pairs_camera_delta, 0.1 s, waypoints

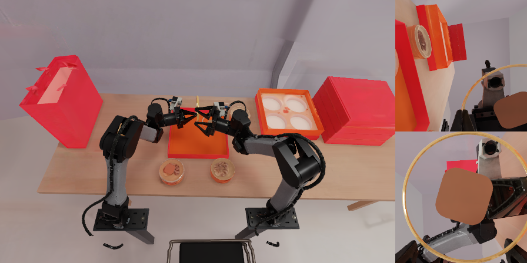R -1 -61 869, -93 -33 19, -3 56 83, 92. L -14 -77 954, 97 -19 12, 3 -45 -90, 2. Camera 909, 3 -56 -83

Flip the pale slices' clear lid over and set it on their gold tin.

R: position x=+2 y=-3 z=+9 rotation rx=-1.2 ry=+0.8 rz=+0.3 grip=+1 | L: position x=+0 y=+0 z=+0 grip=-2
